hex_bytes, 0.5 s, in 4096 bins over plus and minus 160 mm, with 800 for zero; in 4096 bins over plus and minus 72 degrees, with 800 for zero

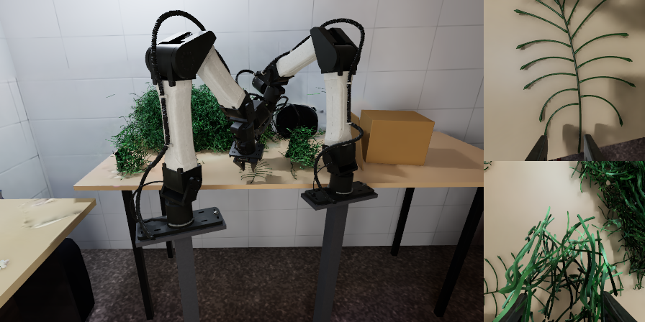R 45 300 1021, -39 91 15, 30 -3 95, 61. L 20 373 849, 8 91 40, 97 2 -26, 31. Camera 471, 0 38 93, 100 1 0

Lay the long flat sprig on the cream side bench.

80C8057FC8008017FA6737FF7F87F6800800800AEF
